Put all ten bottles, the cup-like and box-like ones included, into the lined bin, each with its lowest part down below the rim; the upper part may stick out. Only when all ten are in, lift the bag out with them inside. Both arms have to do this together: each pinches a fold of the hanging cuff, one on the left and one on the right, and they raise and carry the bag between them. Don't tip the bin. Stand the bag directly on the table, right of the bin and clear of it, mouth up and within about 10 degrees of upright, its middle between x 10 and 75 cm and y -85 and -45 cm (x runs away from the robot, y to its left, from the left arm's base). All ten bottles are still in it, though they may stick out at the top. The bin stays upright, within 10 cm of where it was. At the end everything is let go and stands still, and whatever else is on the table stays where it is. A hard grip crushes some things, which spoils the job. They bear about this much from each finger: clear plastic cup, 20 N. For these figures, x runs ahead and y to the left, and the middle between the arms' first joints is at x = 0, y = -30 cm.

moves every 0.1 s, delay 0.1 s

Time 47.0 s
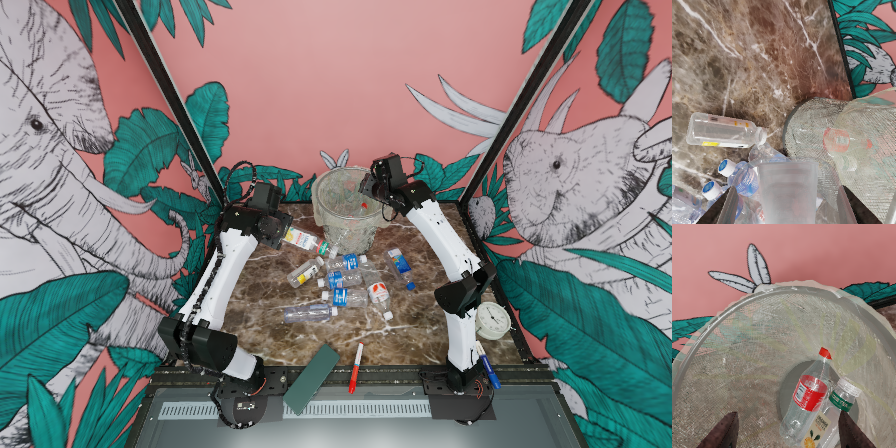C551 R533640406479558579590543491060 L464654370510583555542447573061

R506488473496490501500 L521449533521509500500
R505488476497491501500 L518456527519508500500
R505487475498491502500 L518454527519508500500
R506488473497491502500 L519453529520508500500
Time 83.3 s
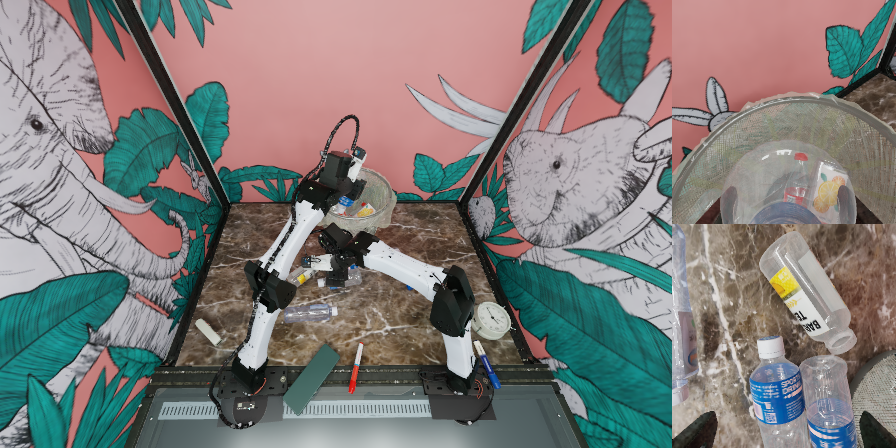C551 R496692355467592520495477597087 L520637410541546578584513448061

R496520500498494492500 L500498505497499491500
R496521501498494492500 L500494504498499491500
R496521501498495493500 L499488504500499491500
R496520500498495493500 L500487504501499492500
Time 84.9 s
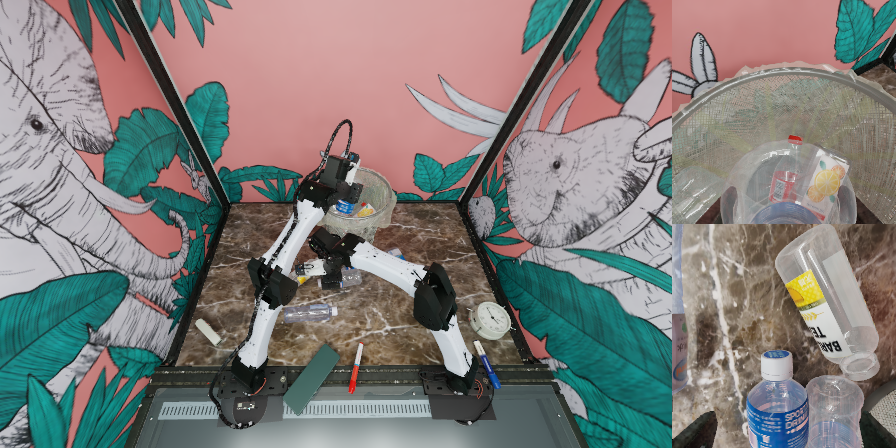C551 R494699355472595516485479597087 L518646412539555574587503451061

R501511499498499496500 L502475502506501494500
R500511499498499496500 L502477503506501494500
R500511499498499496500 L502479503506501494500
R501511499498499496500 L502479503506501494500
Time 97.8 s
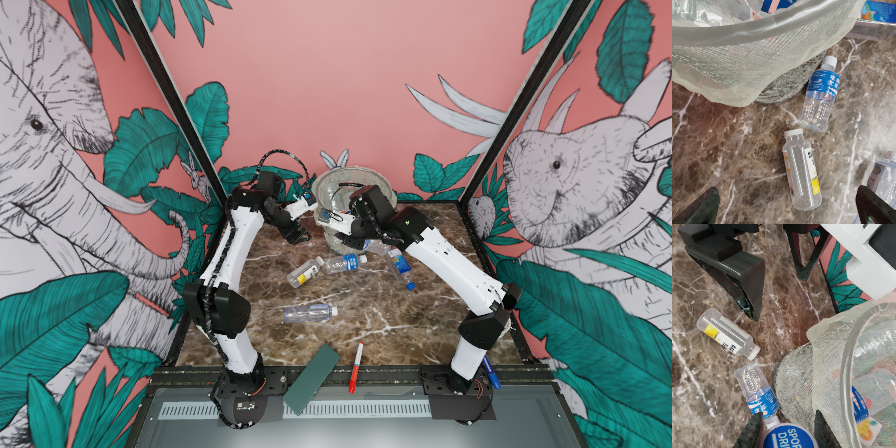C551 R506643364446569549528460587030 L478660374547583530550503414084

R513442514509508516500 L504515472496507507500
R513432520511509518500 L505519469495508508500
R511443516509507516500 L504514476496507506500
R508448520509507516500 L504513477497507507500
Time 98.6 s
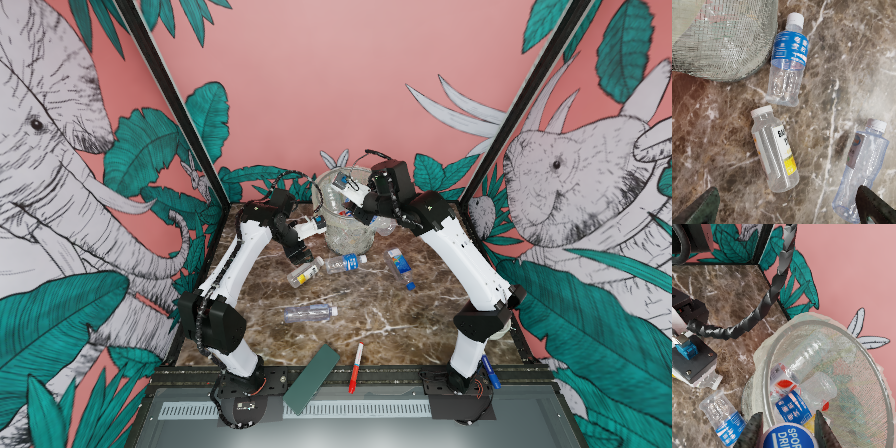C551 R512621377442550565550459576030 L481670359538591519539504408084

R503447532512506522500 L507519469495507510500
R503450536512506523500 L507519469495507510500
R503450539512507524500 L507520468495507511500
R503452536512506523500 L506519470495506510500
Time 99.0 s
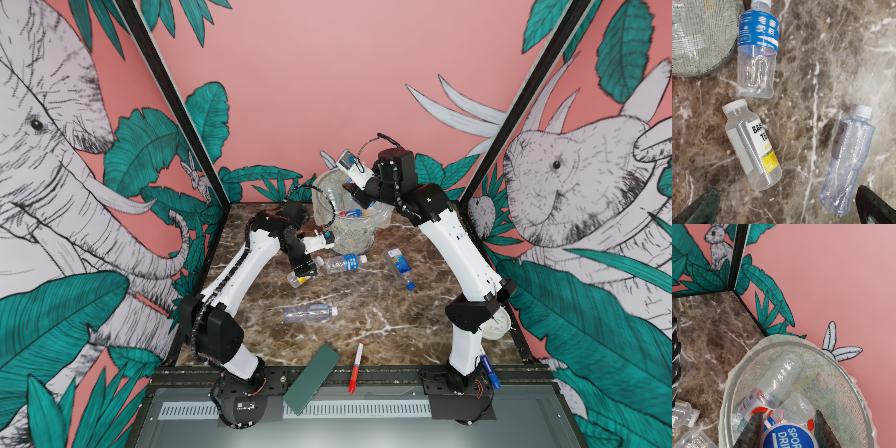C551 R512616387441539571560462571030 L484675352531594514531504405084

R503457538511507523500 L507520468495506511500
R504462538510507524500 L506522467495506512500
R504464532510506522500 L505519470495505511500
R506472532507507521500 L504520471495504511500
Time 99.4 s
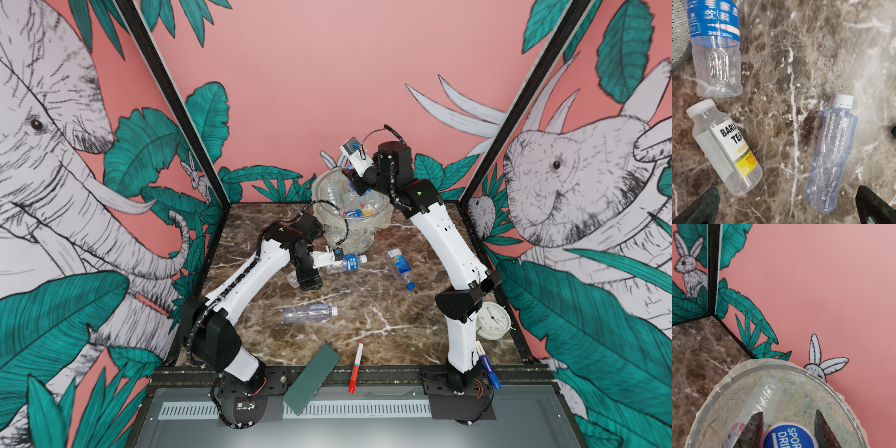C551 R512615402443528577572471563030 L489682342522597509521504402084

R507478532505509521500 L504522471495504512500
R508479527504508520500 L503521472495504511500
R511484524501509518500 L503523471495504511500
R513485520500509516500 L501524474495504512500
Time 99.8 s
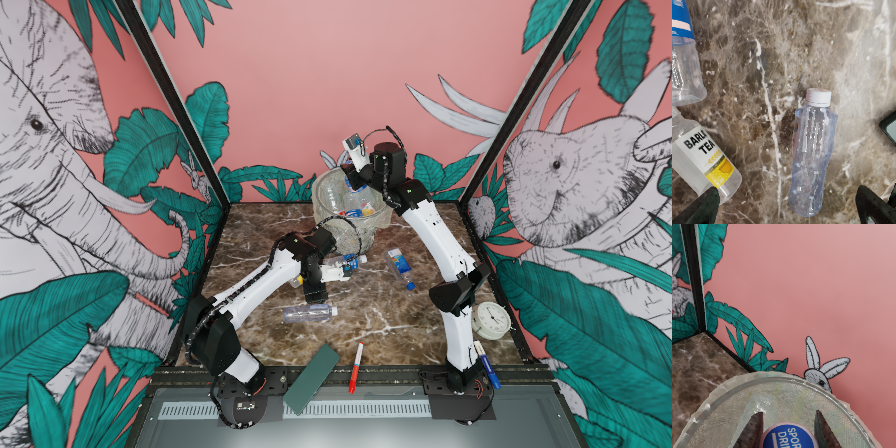C551 R512619411445525580579483559030 L492688335514599506514503401084

R514486517499509515500 L500524475495503512500
R513485513500508513500 L499523480495503511500
R512481509501507511500 L497524486495502510500
R512479506503506510500 L495524489494501510500
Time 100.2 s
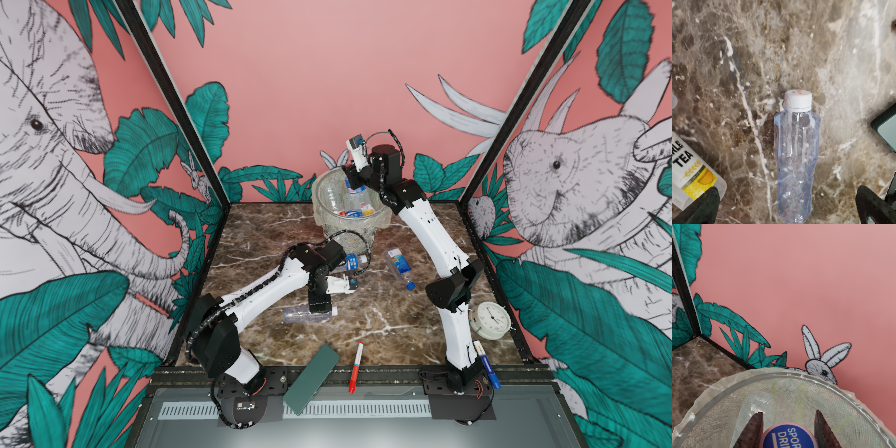C551 R513624415449527581583492555030 L493693330509599505510504401084

R511479505503505509500 L495522489494501509500
R511481505503504508500 L495519489495501508500
R510478504504504507500 L494515489495501507500
R510480504504504506500 L494515490495501507500
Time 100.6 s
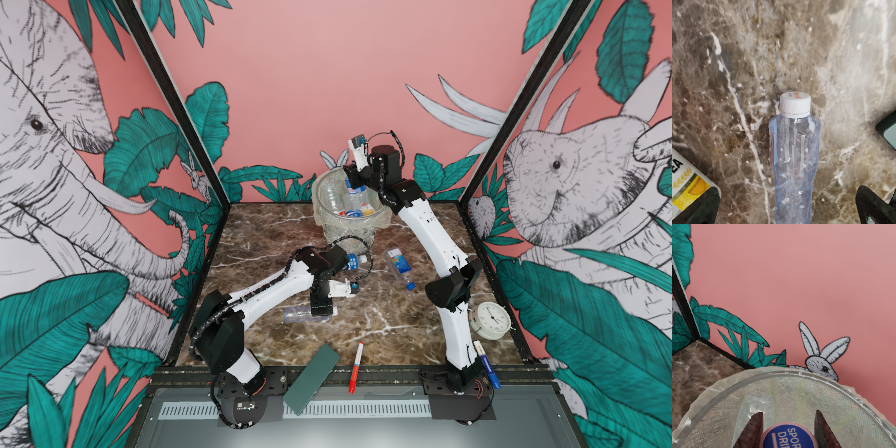C551 R514625416450528582585496553030 L494697329506600504508504400084

R509482504503503506500 L493516491494500507500
R509483505503503506500 L493518490494501508500
R509484505503503506500 L493517490494501508500
R509481503504503505500 L493514490494501507500
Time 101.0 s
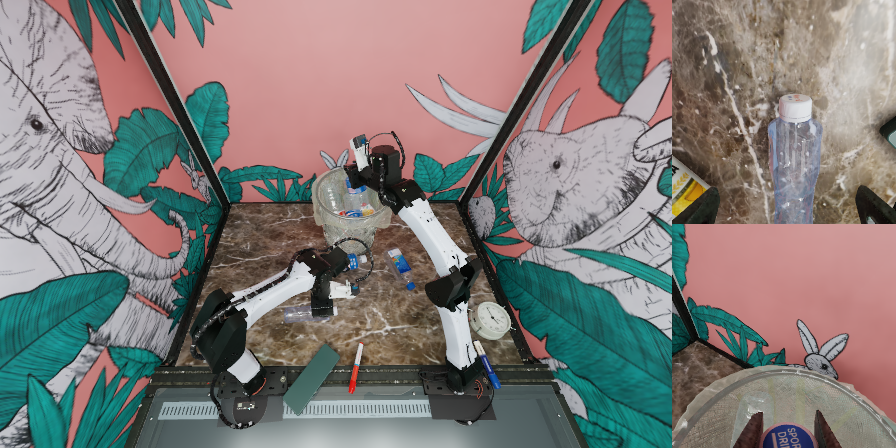C551 R515627417451529582586498551030 L494700330505600504508504400084

R508479502504503505500 L493511490495500507500
R507478501505502505500 L493510490494500507500
R507478501505502505500 L492509489494500507500
R507477501505502505500 L492509489494500507500
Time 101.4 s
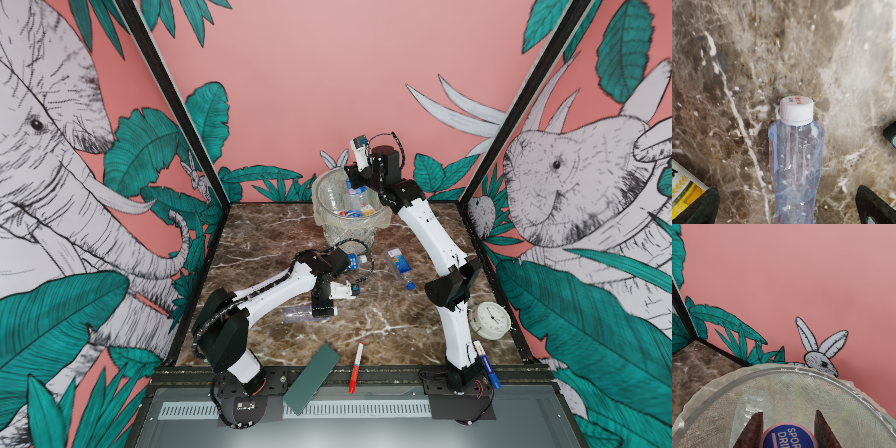C551 R515627417452529582586499551030 L494700330505600504508504400084

R507477501505502505500 L492509489494500506500
R507477501505502505500 L492509489494500506500
R507477501505502505500 L492509489494500506500
R507477501505502505500 L492508489494500506500
R506478501505502504500 L492508489494500506500
R506480501505502503500 L493507490495500506500
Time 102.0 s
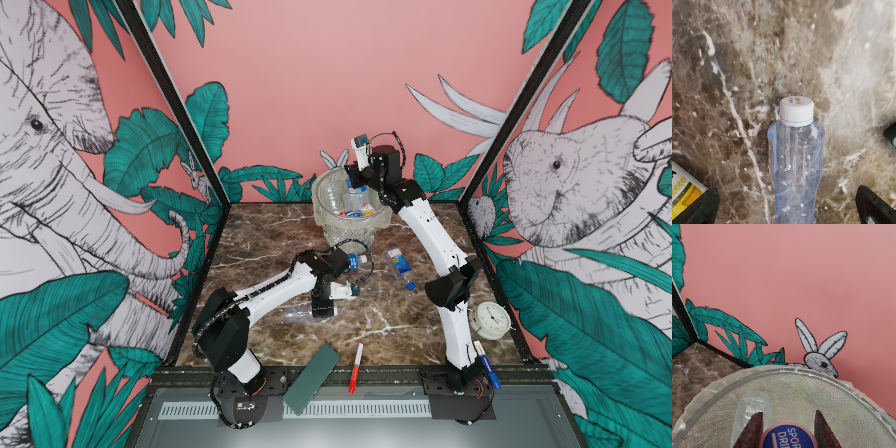C551 R516626417452529583586500550030 L494701330504600504508504400084

R505481501505501503500 L493507490495500506500
R505484501504501503500 L493506491495501506500
R505484501504501503500 L493506491495501505500
R505484501504501503500 L493506491495500505500
R505484501504501503500 L493506491495500505500
R505484501504501503500 L493506491495500505500
R504485501504501503500 L493506491495501505500
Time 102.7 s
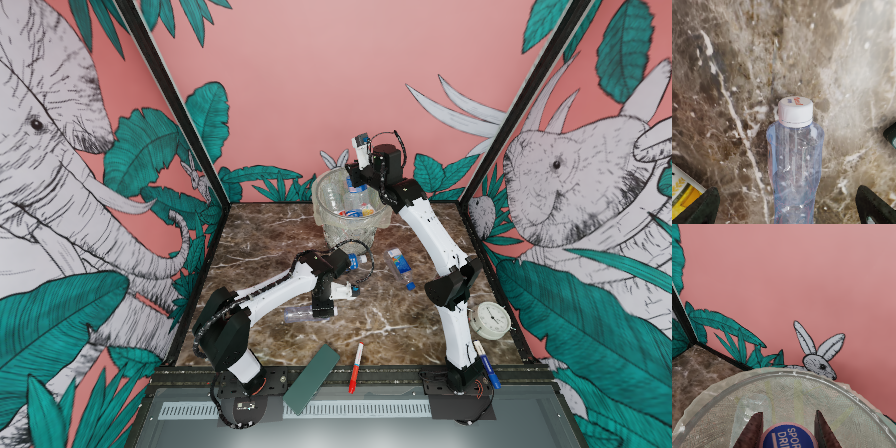C551 R516625417452528583587500550030 L494701330504600504508504400084

R502486500504501502500 L493506491495501505500
R501489499503500502500 L494505492496500505500
R500489499503500502500 L494504492496500504500
R500490499503500502500 L494504492496500504500
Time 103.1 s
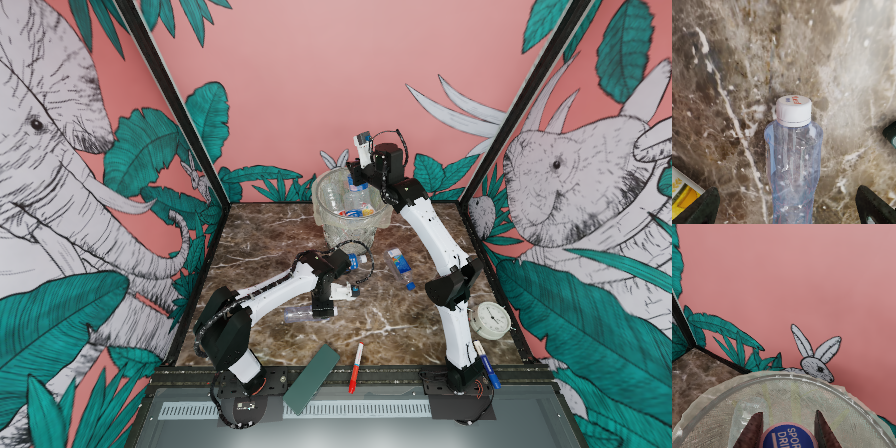C551 R517624418452527584587500549030 L494701329503600503508503400084

R500490499503500502500 L494504493496501504500
R500491499503500502500 L494504493496501504500
R500491499 L494504493496501504500
R500492498 L494503493496500504500
R500493498 L495503493496500504500
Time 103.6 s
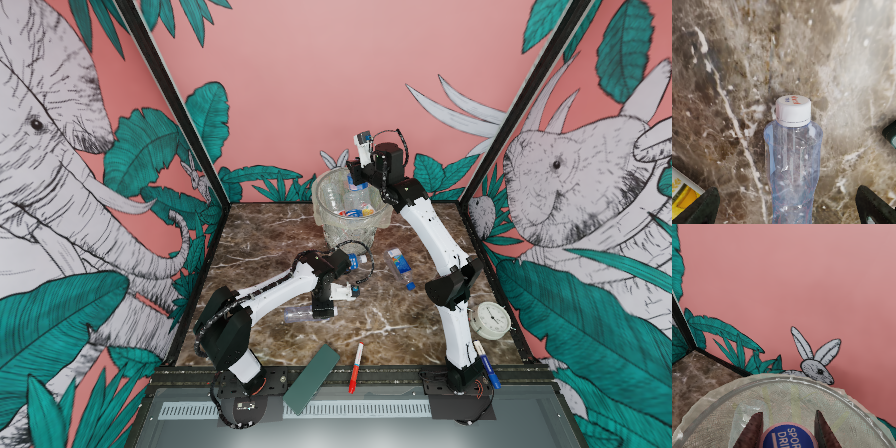C551 R517623418452525584587500549030 L494702329503600503508502400084

R500494498 L496502494497500503500
R500494498 L497502495498501503500
R500494498 L497501495
R501494498 L497501495
R500494498 L497501496
R500494498 L497501496
R501493501 L496503496498500502495
R501493504504500501500 L496506495498500503495
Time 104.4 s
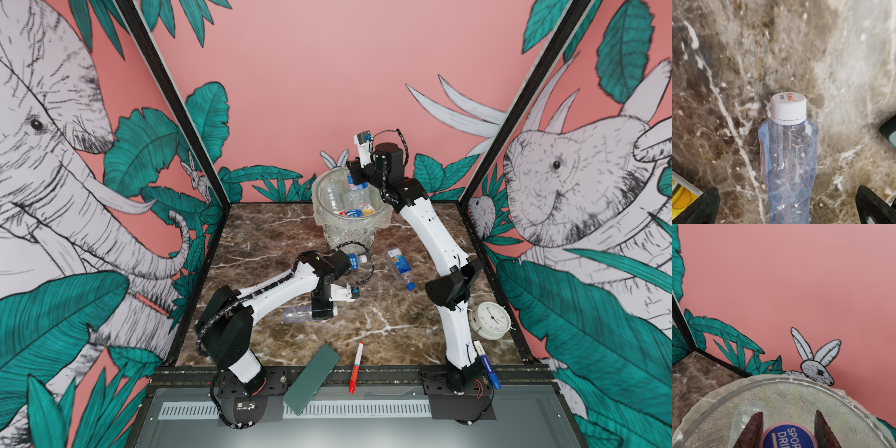C551 R517623418452525584587500549030 L493702328501600501508501400083

R502493506504500501500 L495507494497500503500
R502497508504500501500 L496508495497500503500
R501498510504500501500 L496508496498501503500
R499498509505499501500 L497509496498501502500
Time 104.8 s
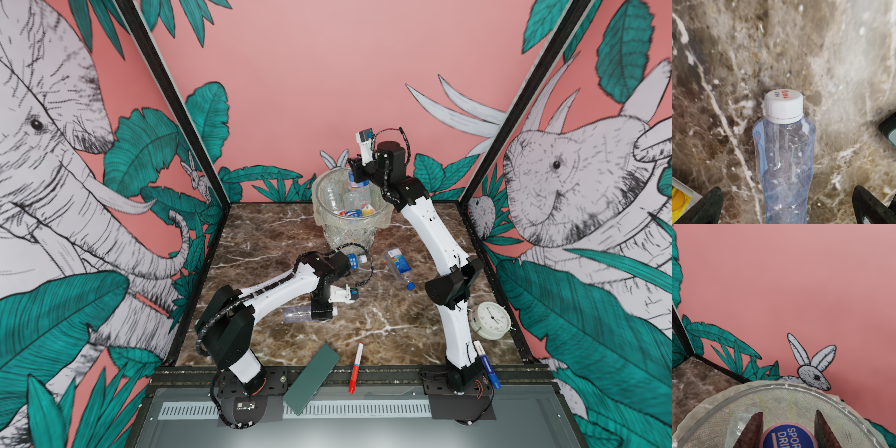C551 R518621419453522585588500548030 L492703327500600500508500400080

R498498510505499501500 L497509496498501502500
R498496509506498501500 L498509497
R498497509505498501500 L499508498
R498497509505498501500 L498509497498501502500
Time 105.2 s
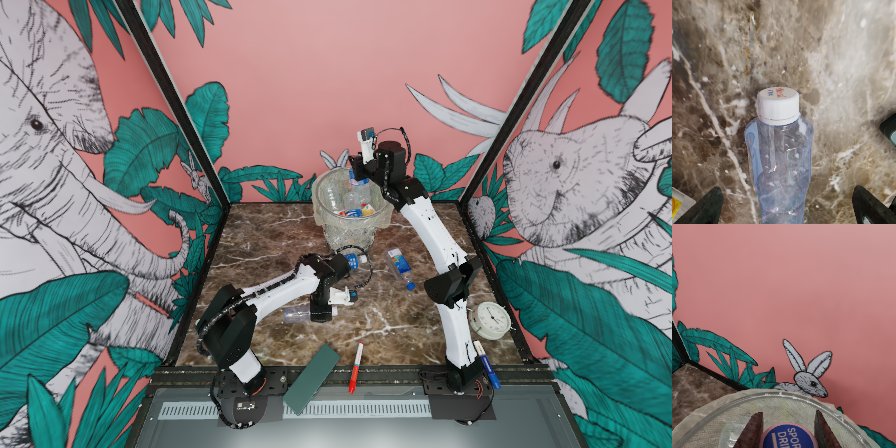C551 R519621423453519586588501547030 L491706326499600498508498400080

R498497509506498501500 L498509497498501502500
R498494507506498501500 L498508497498501502500
R499492507507498501500 L498509498
R499496508507498500500 L499509498
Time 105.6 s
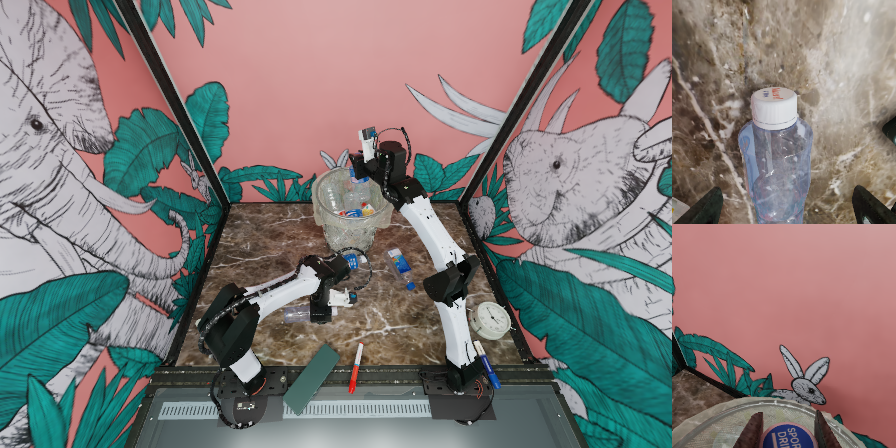C551 R519621425453515587588501547030 L491708326498600497508498400080

R498498508506498500500 L499509498
R498500509505498499500 L500510499
R498502509505497499500 L500510499
R498501508505497499500 L500510499
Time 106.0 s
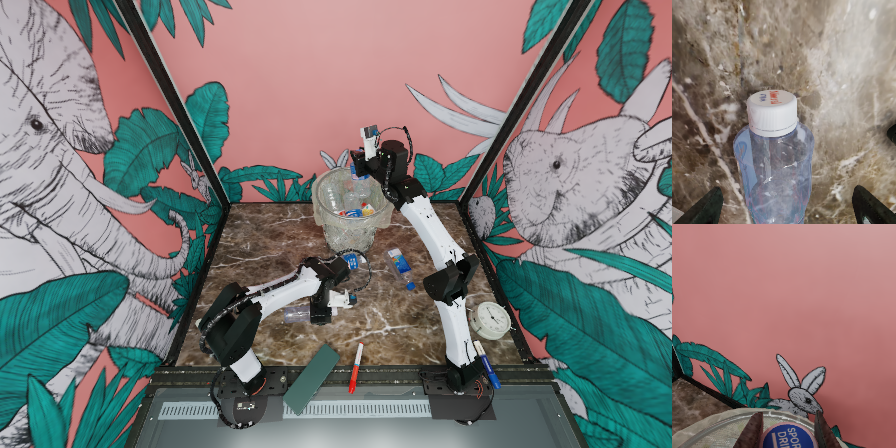C551 R520620427453511588588500547030 L491710326497600497508497400080

R499497507506498500500 L499510499
R499495507507498500500 L500510499
R497498507506498499500 L500509499
R498501508505498499500 L500509499
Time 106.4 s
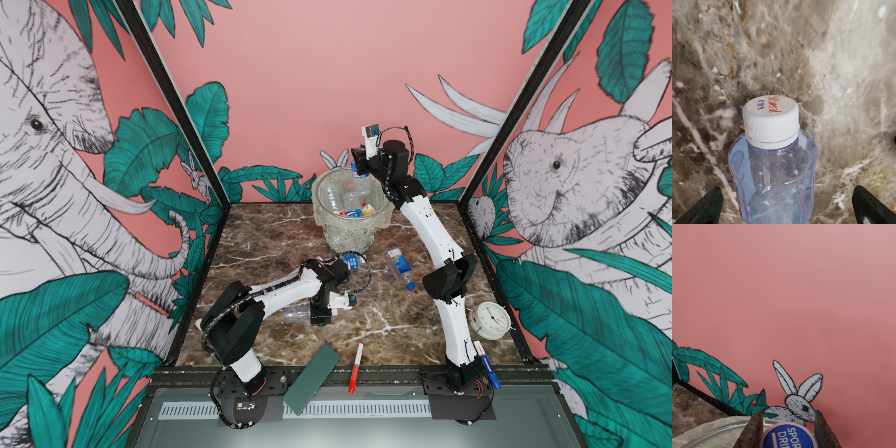C551 R521619429453507588588499548030 L491712326497600497508497400080

R499501508506498499500 L500510499
R500496506506498499500 L499509499
R501493506507498500500 L499510499
R500495507507498500500 L500510499
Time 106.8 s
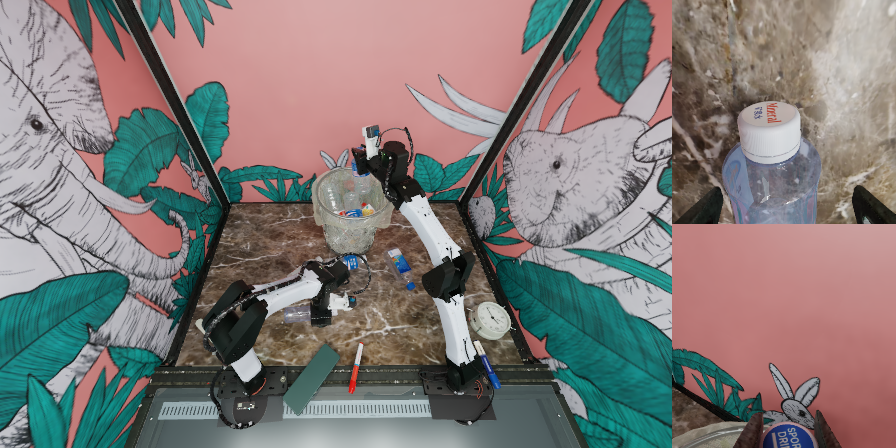C551 R522620432452505588588498548030 L491715326497600497508497400080

R499496506506498499500 L500509499
R497498503505498498500 L499509499
R495499500504497498500 L499509499
R495500499504497498500 L499509499
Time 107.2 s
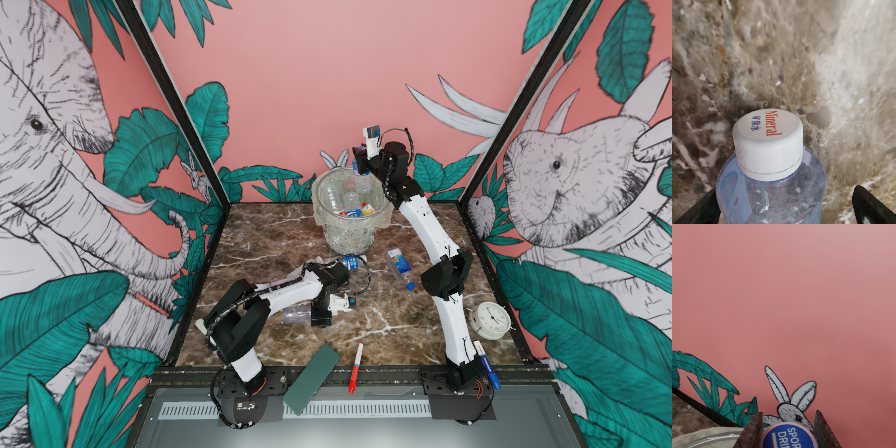C551 R522621434452503588588497548030 L491717326497600497508497400080

R494504499503496497500 L499510500
R494507499502496496500 L500510500500501500500
R495503498503497496500 L500509500
R496502498503497496500 L500507499
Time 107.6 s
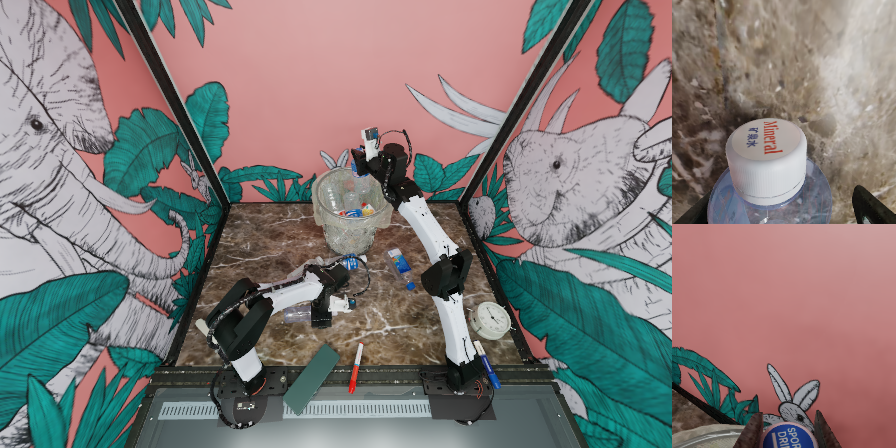C551 R521623435450504587587495550030 L491720326498600497508498400080

R496504498502497496500 L500504500
R496503497502497497500 L499503499
R496504497502497497500 L498503499
R496505497502497496500 L498503498
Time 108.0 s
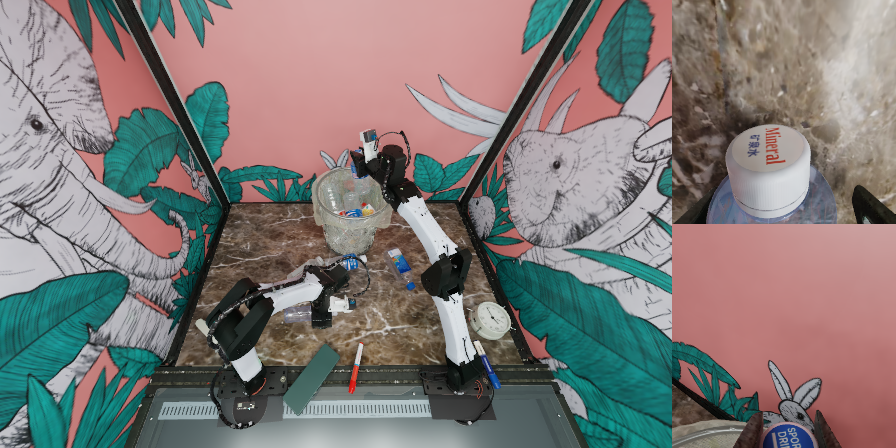C551 R520626435450505586586493551030 L491720326498600498508498400080

R496501496502497497500 L498502498
R496499495503496497500 L498502498
R495500495503496497500 L498502498
R495500495502496497500 L498502498
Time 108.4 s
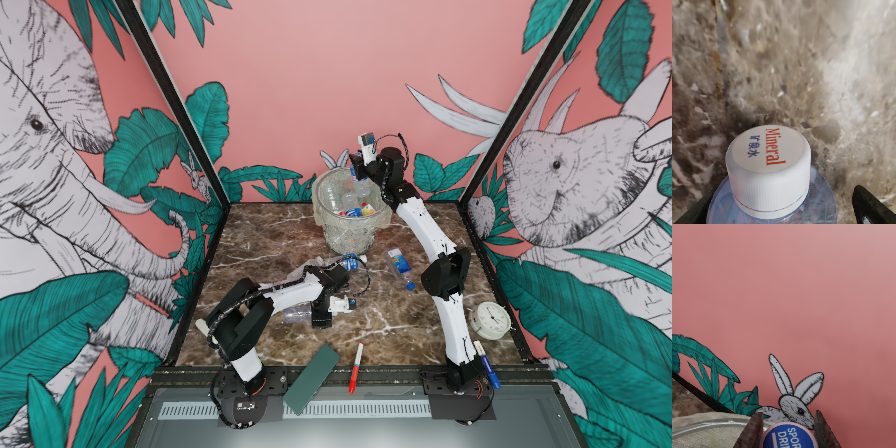C551 R520629436449507586585492552030 L491720326498600498508498400080

R496499494502496497500 L498502498
R495498494502496497500 L498502498
R495500495502496497500 L498502498
R495501495502496496500 L499501498
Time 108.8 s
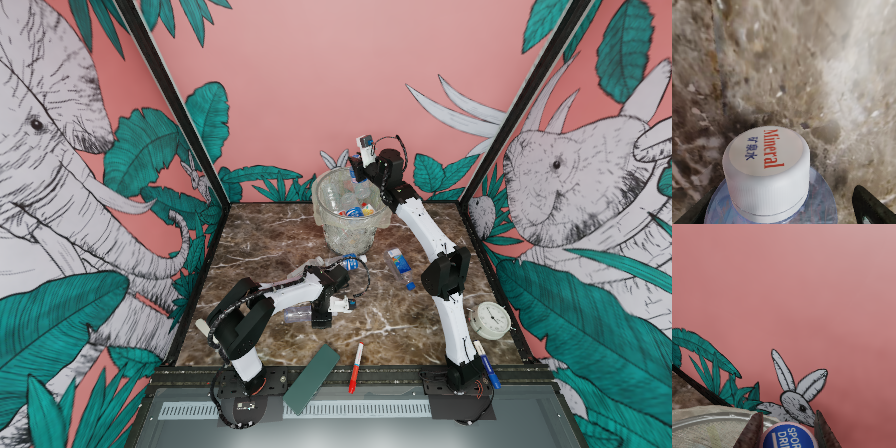C551 R519631435447508584584490553030 L491721326498600498507498400080

R495504496502496496500
R495506496501496496500
R495507496501497496500
R495506496501496496500
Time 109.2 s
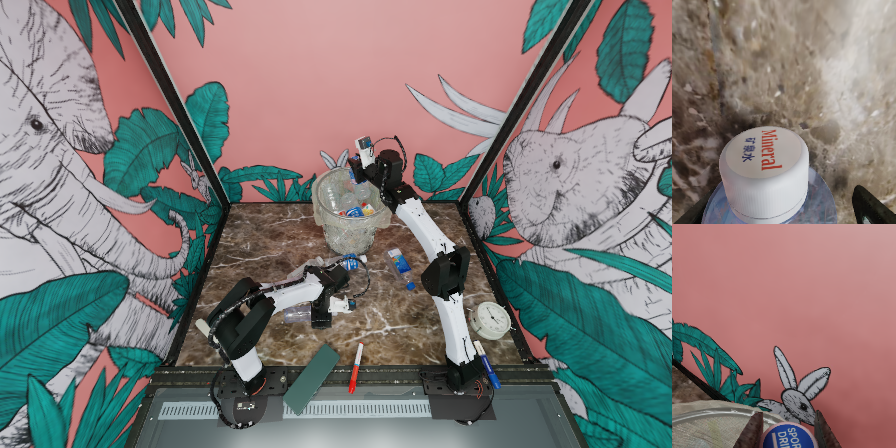C551 R519632435446509584583488555030 L491721326498600498507498400080

R495505496501496497500
R495504496501496497500
R495507497501496496500
R495507497501496496500
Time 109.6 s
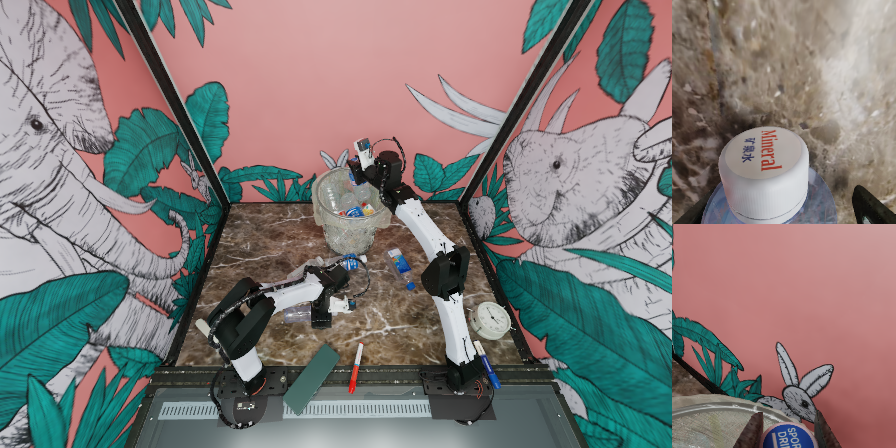C551 R518634435445510583582487556030 L491721326498600497507498400080

R494510497501496496500
R494512498500496496500
R494512498500497496500
R494510498500496496500
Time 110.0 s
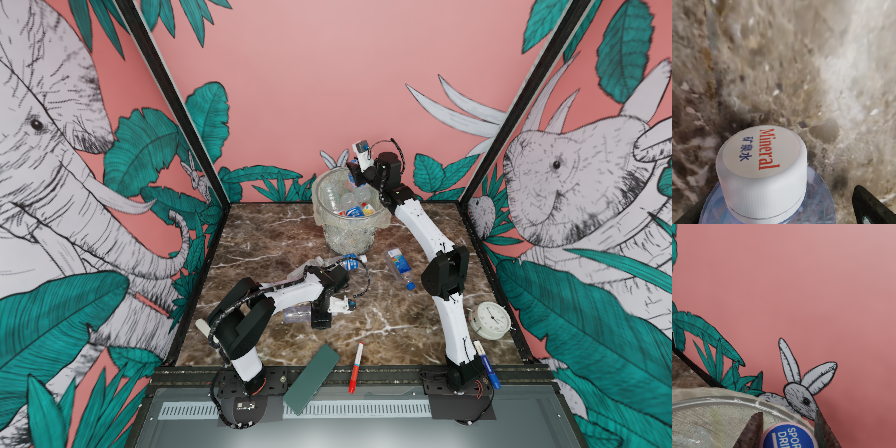C551 R517636435444512582581485557030 L491721326497600497507497400080

R494513498500496496500
R494514499500496496500
R493517499499496496500
R493517499499496496500
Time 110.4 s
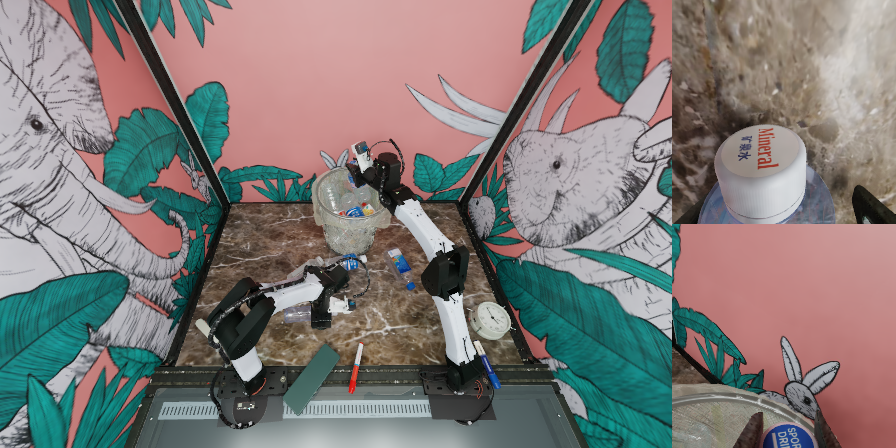C551 R517637435443513581579483558030 L491721326497600497507497400080

R493517499499496496500
R493520500499496495500
R493522500498496495500
R493522500498496495500
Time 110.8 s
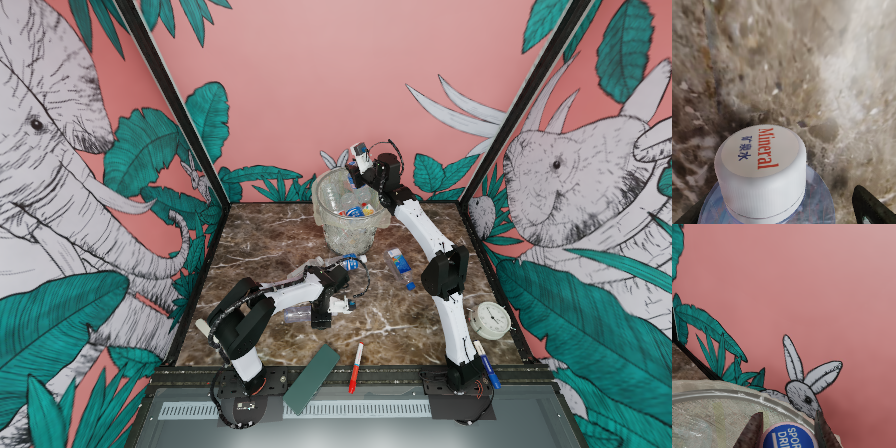C551 R516638435442513580578481560030 L491721326497600497507497400080

R493522500498496495500
R492523500498496495500
R493523500498496495500
R493521499497496496500
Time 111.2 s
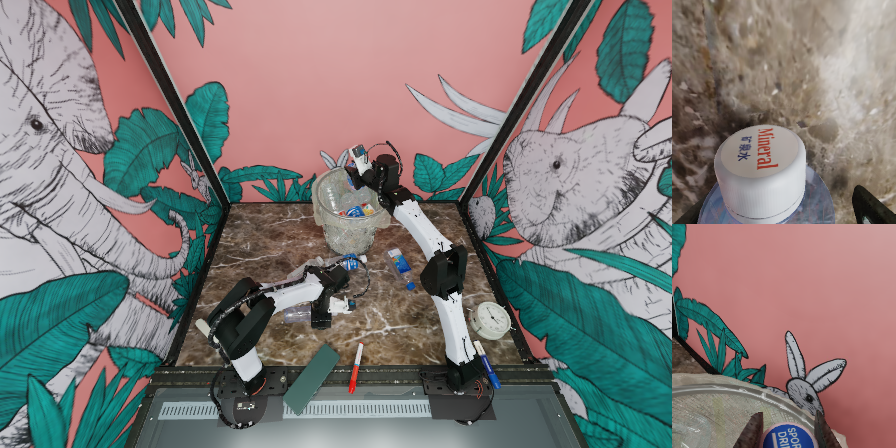C551 R516641435441515580577479561030 L491721326497600497507497400080

R494518499498497497500
R495515498498497497500
R495515498498497497500
R495512498498497498500
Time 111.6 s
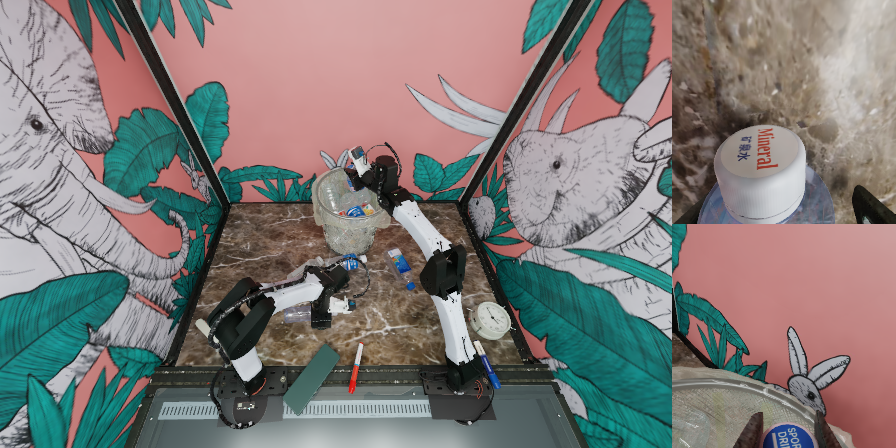C551 R515642435441516579576479561030 L491721326497600497507497400080

R495512498498497498500
R495512498498497498500
R495512498498498498500
R495512498498498498500
R496512498498498498500
R497512499498498498500
R496512499498498498500
R496512498498498498500
R496512498498498498500
R496512499498498498500
R496512498498498498500
R496512498498498498500
R496512498498498498500
R496511499499498498500
R496511499498498498500
R497509499499498498500
R497507499
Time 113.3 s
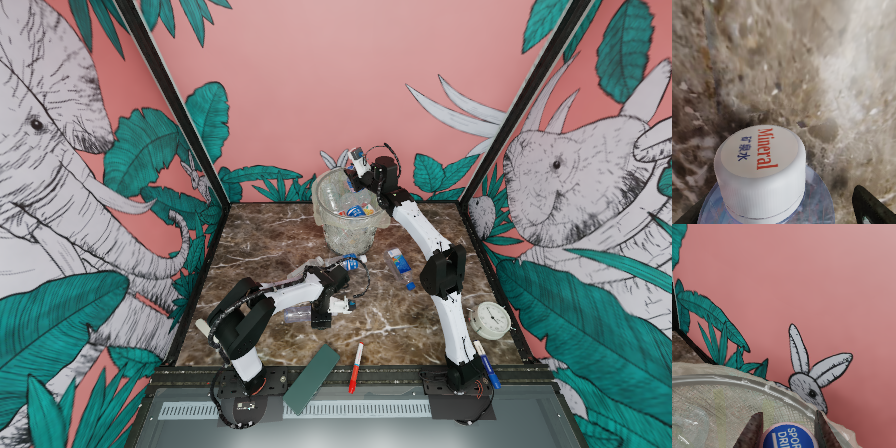C551 R515643435441517579576479562030 L491721326497600497507497400080

R497508498
R497507498
R497508498
R497506498
R497506498
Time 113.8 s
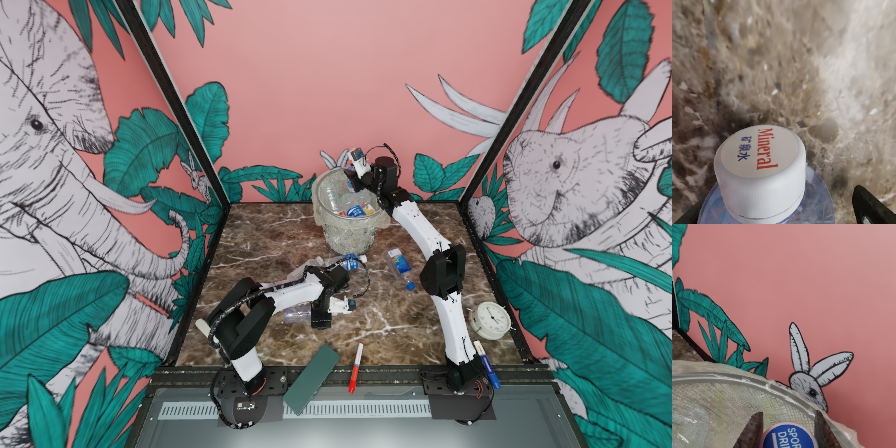C551 R515644435441517579576479562030 L491721326497600497507497400080

R496505498
R496505498
R497505498499498499522 L503499504502499499495
R497504499499498499522 L506497508503499497495
R497504499500498499513 L506497508503499497490
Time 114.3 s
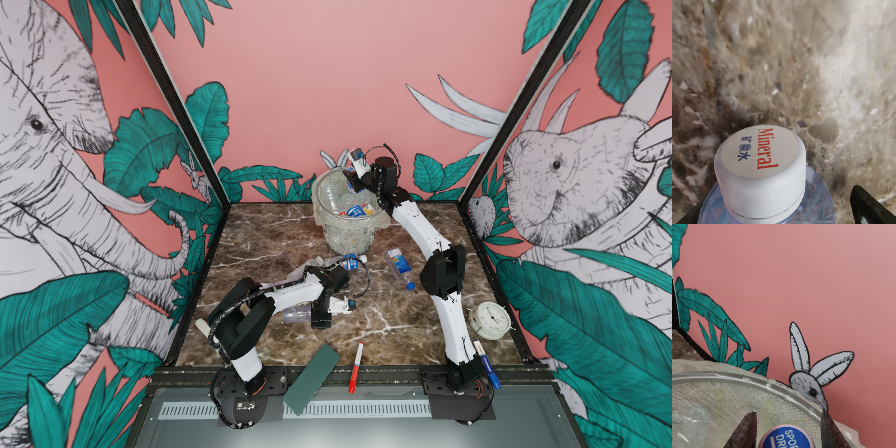C551 R515644435441517579576479562050 L491721326497600497507497400075

R497504499 L506497508503499497490
R500501495 L505497507503499498490
R503497491 L505497506503499498490
R509489482499498497500 L504491506503499498490
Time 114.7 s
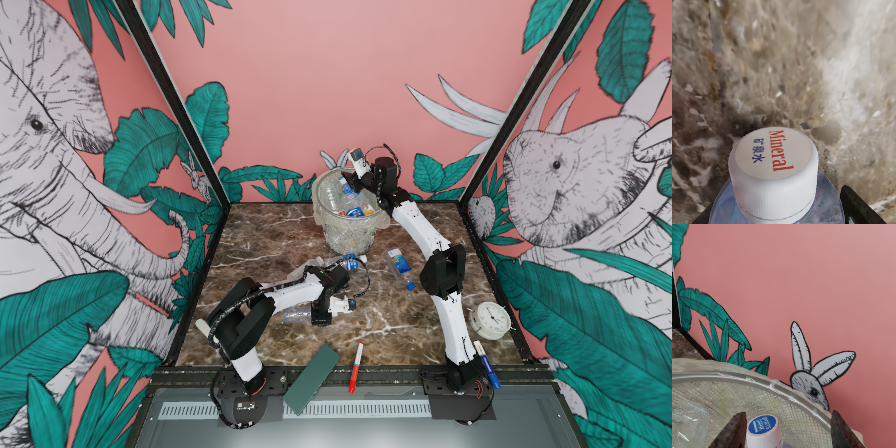C551 R515647435440520578575480563050 L491721326498600498507498400060

R515471473501497497500 L505485506503499497490
R523452463504496497500 L505474506504499496490
R527444456505495497500 L505465507505498495490
R523453460504495496500 L505463506505498495490
